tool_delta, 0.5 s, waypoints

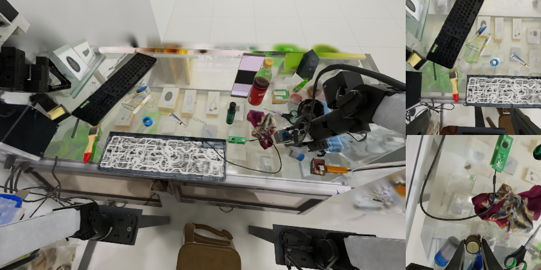R 248 481 216, -35 93 12, -19 -19 96, 18. L -347 246 255, 2 88 47, 100 2 -8, 92. Camera 555, -4 89 45, 100 4 0

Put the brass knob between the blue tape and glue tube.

R662586552493505545487 L500500500500500500500
